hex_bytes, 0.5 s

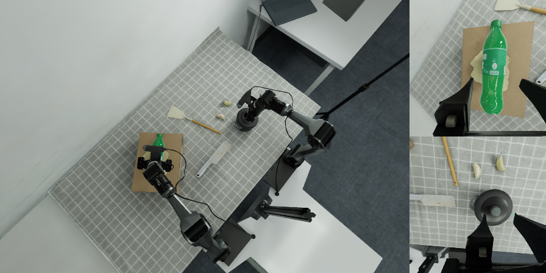R 236 1112 441, -11 99 9, 59 -1 81, 58. L -232 1077 185, -18 92 34, 98 21 -5, 95. Camera 1273, 0 96 28, 100 0 0

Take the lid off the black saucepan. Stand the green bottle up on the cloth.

7DB81A9A47EF7D781285B7FB844A4573972D7FB1CB
